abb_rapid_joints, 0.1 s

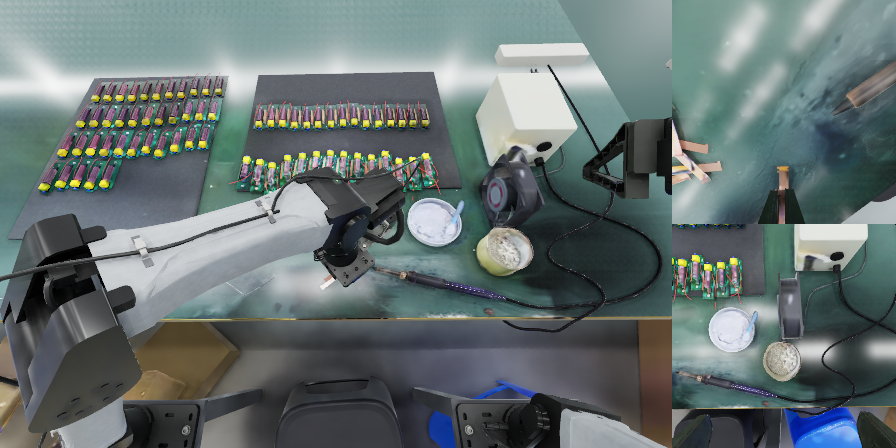R joints -12 78 99 -84 -6 -10, 279 -352 304, 47 0 -89, 0 -100 0, 92. L joints -53 124 98 -61 0 0, 261 -30 42, 3 -4 -100, -79 -61 0, 6. Camera 85 -27 573, 44 2 -90, 0 -100 -2
T_ROB_R: MoveAbsJ [-11.8,77.9,98.6,-83.6,-5.6,-10.2], vmax, fine, tool0;
T_ROB_R: g_MoveTo 92.2;
T_ROB_L: MoveAbsJ [-52.6,124.1,98.2,-60.9,-0.1,0.0], vmax, fine, tool0;
T_ROB_L: g_MoveTo 6.0;

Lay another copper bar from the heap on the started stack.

T_ROB_L: MoveAbsJ [-52.5,126.4,97.0,-60.8,0.1,0.0], vmax, fine, tool0;
T_ROB_L: g_MoveTo 0.0;
